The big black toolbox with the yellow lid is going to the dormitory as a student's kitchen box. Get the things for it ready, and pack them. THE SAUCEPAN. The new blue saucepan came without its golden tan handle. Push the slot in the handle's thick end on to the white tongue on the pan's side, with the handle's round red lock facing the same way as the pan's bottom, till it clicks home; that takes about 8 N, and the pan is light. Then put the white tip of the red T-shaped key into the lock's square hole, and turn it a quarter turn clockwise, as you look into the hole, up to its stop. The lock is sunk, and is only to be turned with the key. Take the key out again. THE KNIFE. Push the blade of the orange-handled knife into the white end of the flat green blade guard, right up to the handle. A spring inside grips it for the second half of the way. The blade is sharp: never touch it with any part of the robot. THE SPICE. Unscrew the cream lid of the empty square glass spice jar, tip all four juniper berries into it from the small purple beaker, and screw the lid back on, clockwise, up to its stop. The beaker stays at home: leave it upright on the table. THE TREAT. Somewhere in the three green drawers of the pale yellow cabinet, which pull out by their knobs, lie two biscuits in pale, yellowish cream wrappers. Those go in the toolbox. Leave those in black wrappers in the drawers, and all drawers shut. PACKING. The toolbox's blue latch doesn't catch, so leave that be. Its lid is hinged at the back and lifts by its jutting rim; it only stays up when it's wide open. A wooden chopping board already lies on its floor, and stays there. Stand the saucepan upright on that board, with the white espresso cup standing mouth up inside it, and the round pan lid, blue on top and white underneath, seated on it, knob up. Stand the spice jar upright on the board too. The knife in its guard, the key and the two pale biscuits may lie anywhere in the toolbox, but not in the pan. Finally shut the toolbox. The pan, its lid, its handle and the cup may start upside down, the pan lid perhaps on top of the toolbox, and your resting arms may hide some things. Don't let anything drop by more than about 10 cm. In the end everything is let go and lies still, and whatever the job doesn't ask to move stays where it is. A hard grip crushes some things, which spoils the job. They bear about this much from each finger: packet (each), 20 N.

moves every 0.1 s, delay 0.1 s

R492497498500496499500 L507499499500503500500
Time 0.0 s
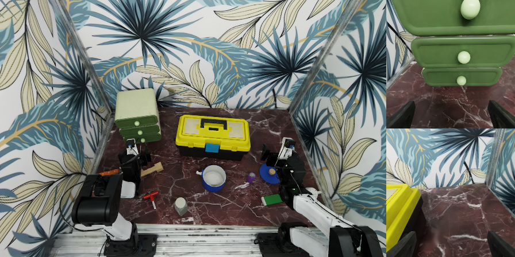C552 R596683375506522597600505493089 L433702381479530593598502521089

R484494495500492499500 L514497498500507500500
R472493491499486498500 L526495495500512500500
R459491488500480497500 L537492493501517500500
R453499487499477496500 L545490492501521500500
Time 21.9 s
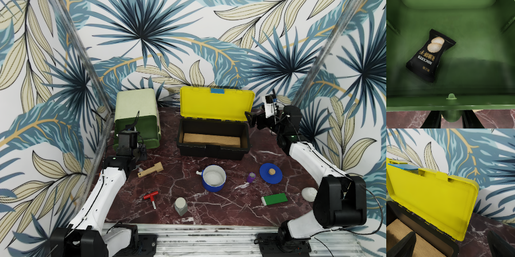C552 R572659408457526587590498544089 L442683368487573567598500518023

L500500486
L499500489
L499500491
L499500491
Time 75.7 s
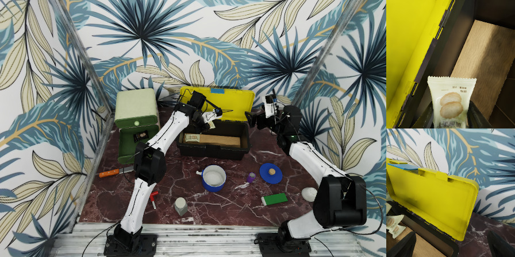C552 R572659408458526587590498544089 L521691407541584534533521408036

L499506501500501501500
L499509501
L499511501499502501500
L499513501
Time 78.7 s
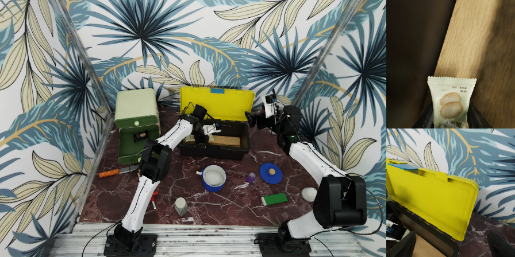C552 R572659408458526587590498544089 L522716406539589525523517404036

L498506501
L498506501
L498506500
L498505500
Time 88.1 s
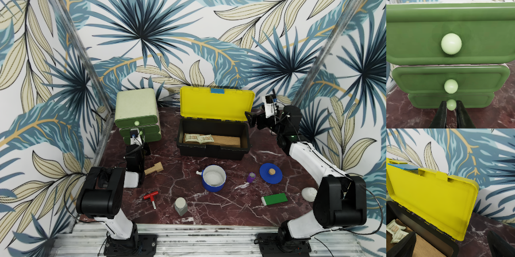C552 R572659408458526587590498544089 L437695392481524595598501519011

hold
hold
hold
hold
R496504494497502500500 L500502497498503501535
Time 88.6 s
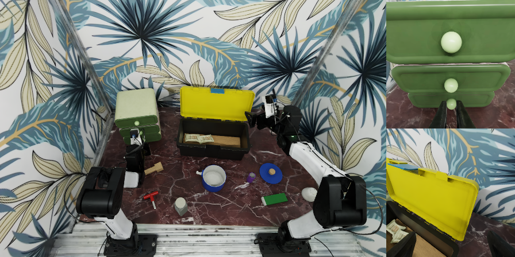C552 R572659408458526587590498544089 L437696392481524595598501519011

R493508488495505500500 L501504494497506502535
R489516477490509500500 L501506490495511503518
R484521466486512501500 L502505487493516505500
R490516473489511501500 L501502490495514504500
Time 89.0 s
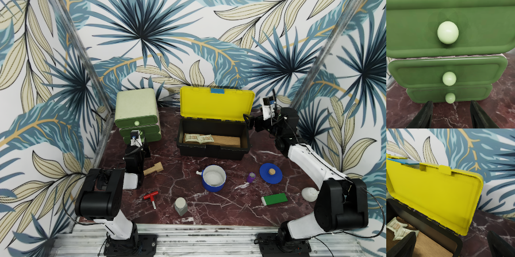C552 R569661404461530587591500541089 L437698390486528595599502514045

R494519473487514501500 L505504489494517505500
R495524472485516501500 L508508487492520505500
R495525472485515501500 L507509487493518505500
R492526468485515501500 L508508486493520505500
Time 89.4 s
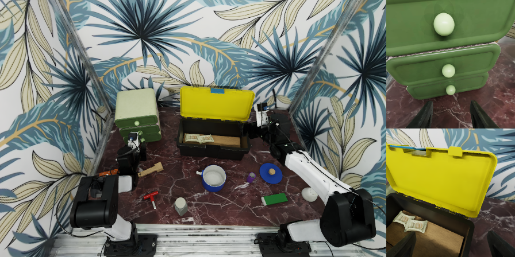C552 R563665396469540586594505532089 L436698386497533594600506501045

R495527467484518500500 L509510484492521506500
R496525470485516500500 L507509485492519505500
R496526468484517500500 L508508485492520505500
R498527466484519500500 L509508484492522505500
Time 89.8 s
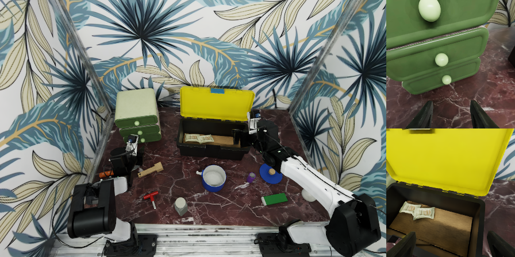C552 R558671387477551583597509521089 L437701382509541591599509486045

R498523468486517500500 L508505487494520504500
R498521467486517499460 L507501488494520504500
R499520466486519499460 L508500488494522505500
R498516470488517499460 L506499489495520504500
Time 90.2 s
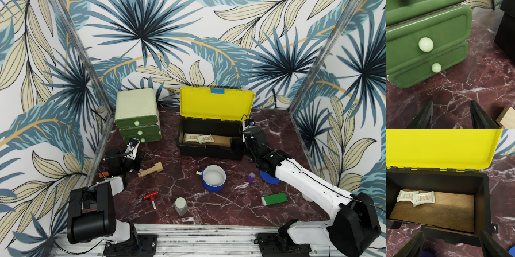C552 R554679377487563576599510508060 L438705378522550584595510469045

R496516470487517500480 L507500487495520504500
R496520469486519499490 L508503483494521504500
R496520471487517498500 L507501485495519503500
R496522468486517498500 L506501485495520503500
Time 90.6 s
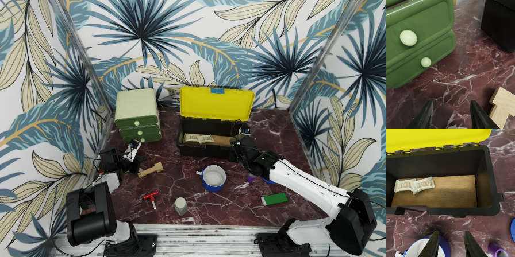C552 R549684367495572569599512494031 L439707374532557575588512454045

R497522466485518497500 L506502483494522503500
R498518470487516497500 L505502485494520502500
R497519467486517497500 L506506482492520501500
R498521465486518496500 L508509479491521501500
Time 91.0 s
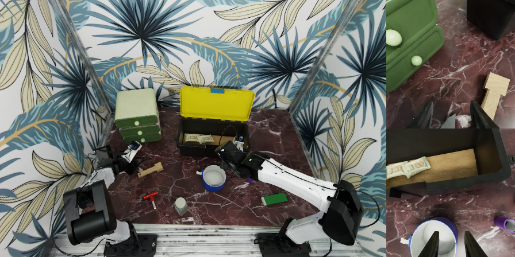C552 R544690358502582558598511481031 L438707371540563566578513439045

R498518468488516496500 L507508480492519500500
R499518469488515496500 L507506480492518500500
R501515471488514496500 L507505481493517499500
R499513473489512496500 L506503483493516499500
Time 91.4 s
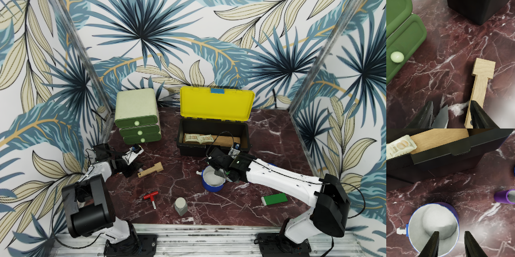C552 R540696350509588547594508467031 L439710366547571553567511427045

R500512476490510496500 L505502485494514498500
R502511478491508496500 L505502485494513498500
R503509481492507496500 L504501485494512498500
R503507482493506496500 L504501486495511498500
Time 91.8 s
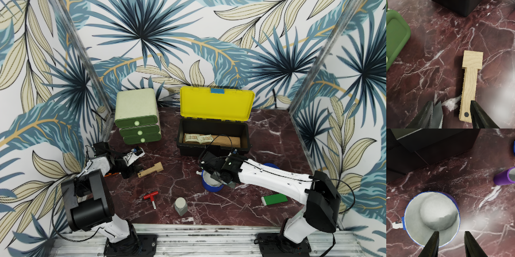C552 R538699345512591540591506459031 L440711363551574543557509418045

R503507484493505496500 L503501487495509498500
R504506485494504495500 L502502488495508498500
R505505488495503495500 L501502488494508498500
R506503491496502495500 L500503488494509499500
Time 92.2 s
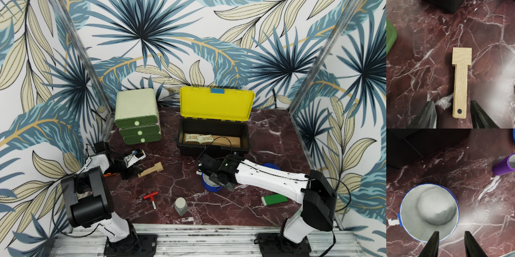C552 R536701342513593535589505454031 L441712360554576536549506413045

R507502493497501495500 L500502489494508499500
R507501494497500495500 L500501490495505498500
R507501494497500495500 L500500492496503498500
R507501494497500494500 L500499494497502497500
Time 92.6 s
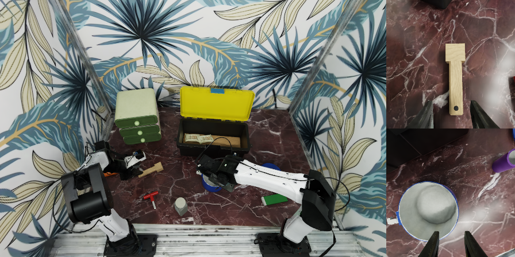C552 R536701341513593534588504453031 L441713359555578530543504410045

R506501495498500495500 L500498496497501497500
R505501496499500496500 L500498496497500497500
R504501498 L501498497498500497500
R502500500 L502499497
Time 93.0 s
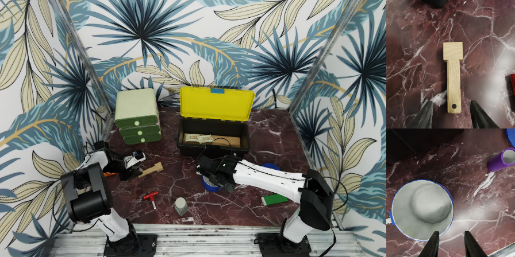C552 R537701339517593532588500453031 L440713358556578528542503409045

R501500501 L502499499
L502498501
L502498502
L501498502
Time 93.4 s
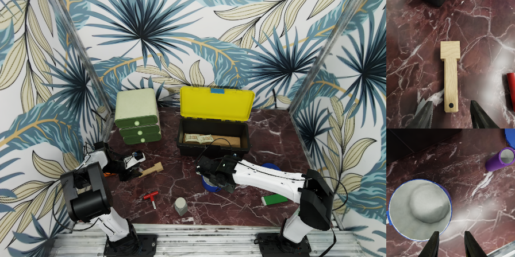C552 R538701339518593531588499453031 L441713357556578527542501409045

L501499501
hold
hold
hold
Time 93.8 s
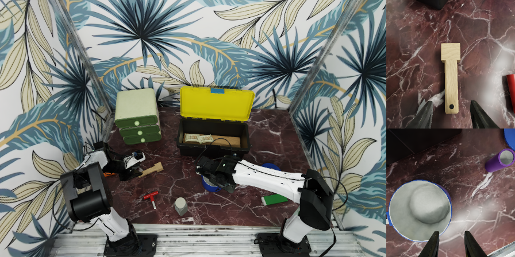C552 R538701339518593532588499453031 L441713357557577527542501409045

hold
R501505502 L503505502
R502511504500499501500 L507510504
R505521508 L513518506
R508529510499498500500 L519525507
R508533512 L523528507
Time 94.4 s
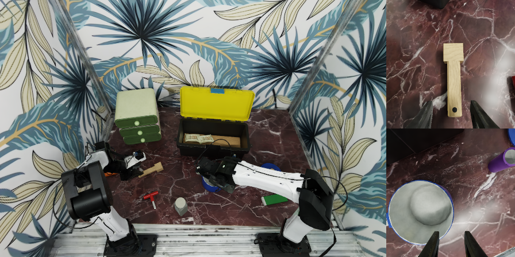C552 R538704340517593533589500454031 L442715359557577528542502409045

R506533513499497501500 L521528510
R504529512500497501500 L516524511501497500500
R502524510500497502500 L513520510501497500500
R501518508 L510515508501497501500
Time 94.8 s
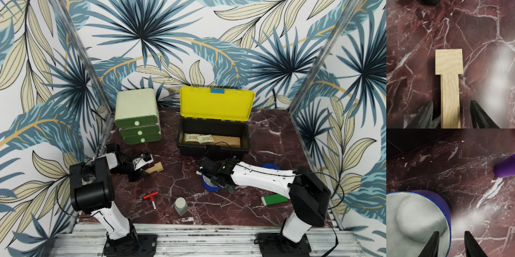C552 R541713343518593533589499454031 L448723360558577526541500409045

R501514505 L508511506
R502510503 L506507503
R503508501 L503506500
R504506500 L503506498
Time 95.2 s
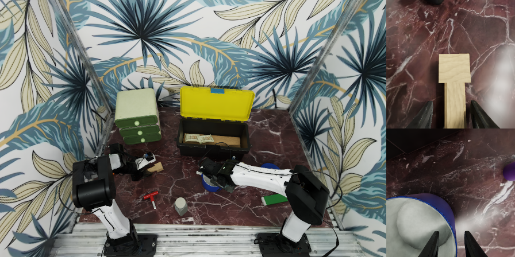C552 R540715345516593534590501456031 L450725363558576529542502409045

R505506499 L503506497
R505507498 L503506497
R504505498 L502505498
R501503498498500500469 L500503499499500501460
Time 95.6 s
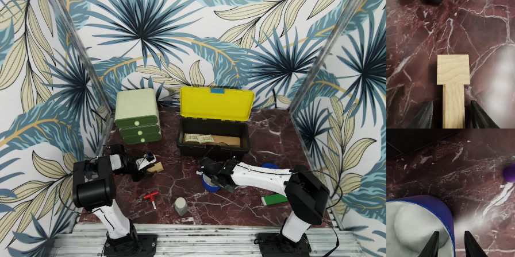C552 R541716345517593534590500456031 L451726362558576528543501410045

R499501498498500500469 L499503499500500501460
R499501498499500500489 L499502499500500501477
R500501498499500500495 L499502499500500501479
R500501498499500500495 L499502499499500501479
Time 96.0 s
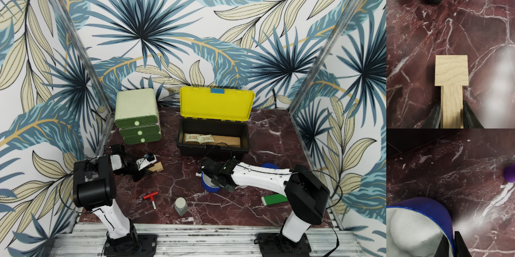C552 R541717346516593534590500456005 L451726362558576528543501410022

R500501499499500500495 L499502499499500501479
R500496498 L499497499
R500492498 L499493499
R500484498 L498484499
R500475499 L498476499
R498470502 L498472500
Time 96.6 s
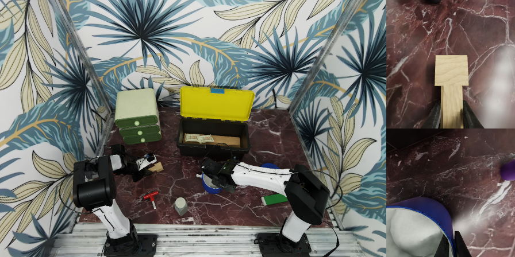C552 R542717344518594530590497456005 L451726362558577527543500410022

R495468505503500503495 L498468504
R495473506504500503495 L499474505
R496477506505500503495 L500480504
R496479506505500504495 L500485503
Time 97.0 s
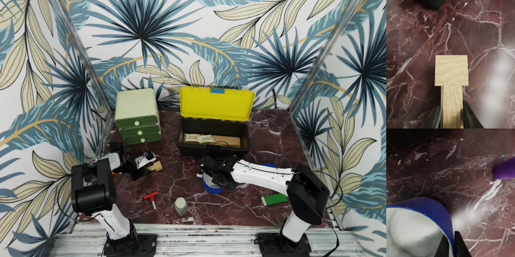C552 R542713343520594528590494456005 L451721361557578526543499410022

R495480507506500504495 L500485504503500500490
R494480508506500505495 L499485506504500500490
R494480508506500505495 L499485506504500500490
R495482508506501504495 L500487506503500499490
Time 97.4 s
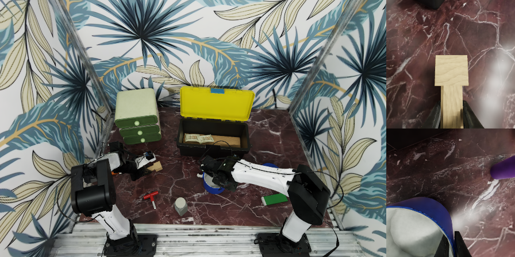C552 R542712343519594528590495456005 L451720361557578526543499410022

R496488506504500503495 L500491504
R499496504 L501496502
R502500502 L501498500
R501501501 L501498500
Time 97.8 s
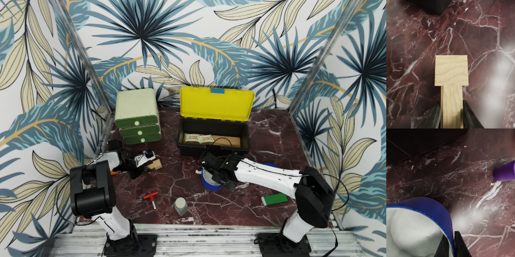C552 R541708345515594531590500456005 L450718362556578528543501410022

L501498501
L502498501
L502498501
hold
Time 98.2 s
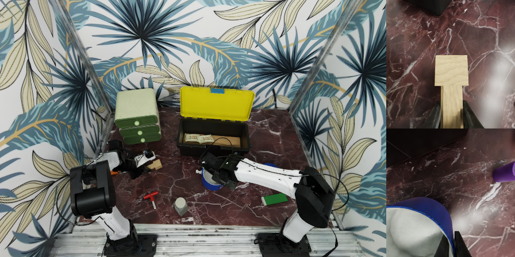C552 R541708345516593532590500456005 L451718362557577527543500410022

hold
hold
R501502499
R501502500
R501501499
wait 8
R494497506501497499495 L506493497500502503490
R488493512501493498495 L512485493500504505490
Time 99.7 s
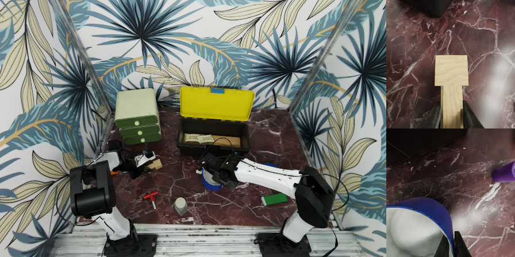C552 R541708345516593532590499456005 L451717362558577528543501410023

R480487519501489497495 L520476487499506507490
R474483526502485497495 L523474481496507509490
R474484526502484497495 L521477479493506510490
R477486524501484496495 L518481477492505511490
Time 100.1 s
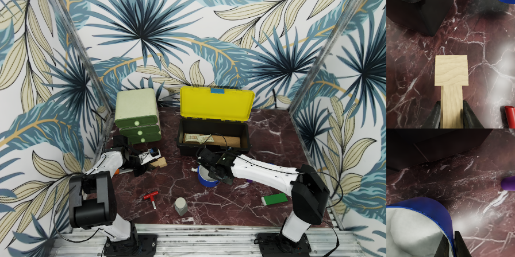C552 R535704350513593535594499466005 L459708360556578527535507407023

R479489522500485495495 L515485477491504511490
R481491520500487495495 L512488478491503511490
R484492517500489496495 L508491482492502510490
R489494513500491497495 L503495485493501509490
